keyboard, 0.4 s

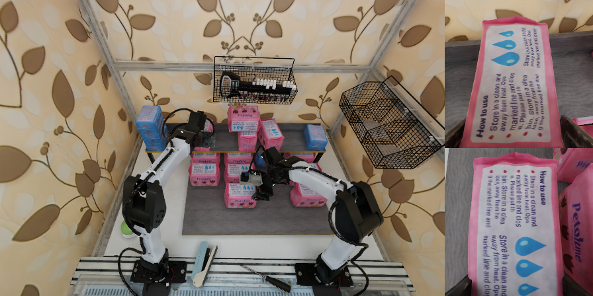R 130 785 412, -54 84 -1, 0 1 100, 70. L -93 664 614, 8 71 70, 99 0 -11, 92. Camera 882, 0 77 64, 100 0 0

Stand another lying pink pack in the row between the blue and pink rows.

R> x41 L> d1
